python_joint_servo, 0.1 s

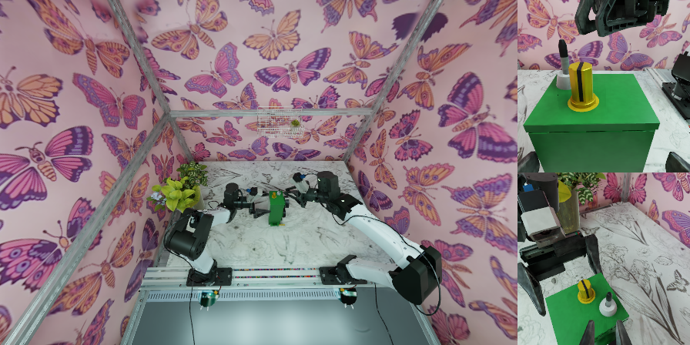R joints 28 70 57 -17 -31 -17, 289 -53 275, 42 80 -42, 89 -46 0, 17. L joints -20 94 38 43 69 12, 280 34 194, 1 -100 -8, -100 -1 0, 91. Camera -114 77 889, 65 0 -76, -1 -100 0
right.servo_j([0.480, 1.216, 0.999, -0.295, -0.541, -0.290])
right.gripper.move(0.017)
left.servo_j([-0.355, 1.636, 0.659, 0.759, 1.207, 0.213])
left.gripper.move(0.091)

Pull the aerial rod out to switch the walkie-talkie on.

right.gripper.move(0.018)
left.servo_j([-0.398, 1.677, 0.676, 0.839, 1.141, 0.157])
left.gripper.move(0.092)
